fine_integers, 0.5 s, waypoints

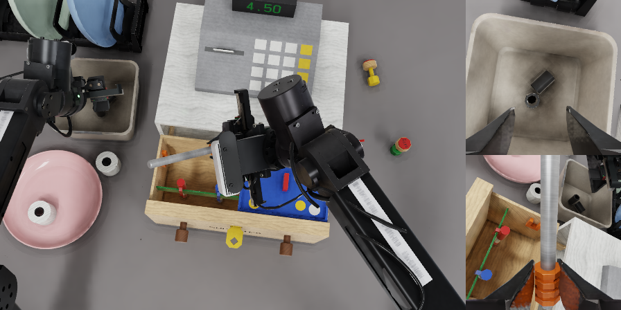R 363 32 230, 15 67 -72, 90 21 39, 20. L 484 287 115, 43 -2 -90, 17 -98 10, 42. Camera 160 5 907, 28 0 -96, 6 -100 2
36325,3166,23009,-15141,-22210,-10029,1988,48396,28694,11511,29946,2840,6789,4211

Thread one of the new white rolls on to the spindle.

36363,3119,23019,-15192,-22197,-9930,0,45485,28703,12431,27928,8596,5407,5086
